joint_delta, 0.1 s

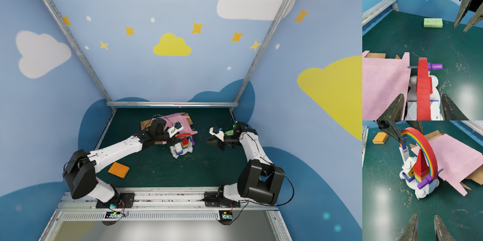R joints -16 87 65 -67 -58 -88, 289 -243 181, 26 80 -53, 95 -31 1, 20. L joints -42 95 69 -10 22 15, 314 -58 190, 32 -78 -54, -92 -38 1, 50. Camera -52 -56 800, 63 -2 -78, -1 -100 2

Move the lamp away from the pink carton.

R500500500500500500501 L492515516525486487501
